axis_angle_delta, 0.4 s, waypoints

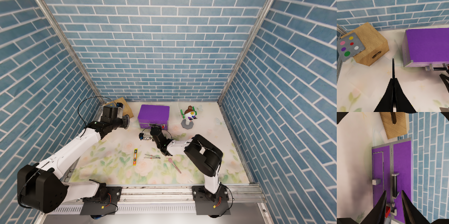R 382 36 104, 87 34 -37, 41 -4 91, 31. L 389 223 190, 72 -6 -70, -8 -100 0, 4. Camera -54 -58 801, 64 -1 -77, -1 -100 1

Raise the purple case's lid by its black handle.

right position: 2.5 1.1 -0.9; rotation: 0.45 -0.36 0.82 0.3; gripper: 3.2
left position: 0.0 0.0 0.0; rotation: -0.26 -0.96 0.00 0.1; gripper: 0.1
